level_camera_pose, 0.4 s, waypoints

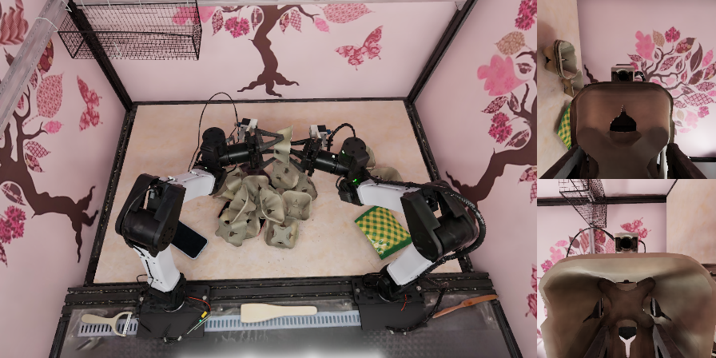R 56 692 483, -94 0 34, 0 100 -1, 35. L 31 690 493, 98 0 22, 0 -100 1, 68. Camera 917, 0 87 49, 100 0 0
R514673371406500534500600499035 L508672373598500522500400501068

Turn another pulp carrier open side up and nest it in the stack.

R513672373407498536498600499044 L508672373598500522500400501064
